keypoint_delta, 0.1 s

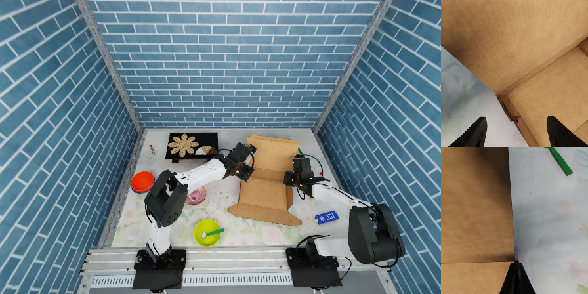R 359 800 478, 10 78 62, 99 1 -17, 5. L 122 747 491, 41 79 46, 73 1 -68, 67. Camera 889, 1 77 64, 100 -1 0

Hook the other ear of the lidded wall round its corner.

R500500500505500499495500501 L498513507503498500503499500
